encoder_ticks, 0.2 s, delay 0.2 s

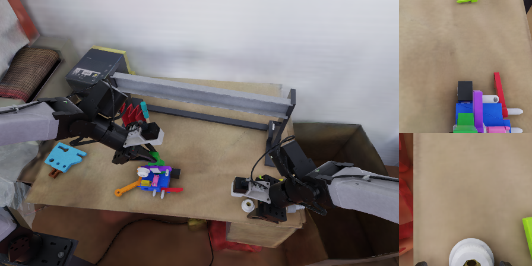R joints 40 93 46 -24 -24 -48, 197 -139 22, -3 51 -86, 100 4 -2, 53. L joints -31 87 54 -26 36 47, 253 138 108, 4 -71 -70, -100 -4 -2, 14. Camera -49 -39 673, 57 10 -81, 17 -99 0
2500,3102,2569,1780,1779,1497,53,1698,3041,2667,1748,2461,2583,14

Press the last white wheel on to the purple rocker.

2504,3121,2569,1804,1793,1510,54,1698,3054,2651,1706,2439,2586,0
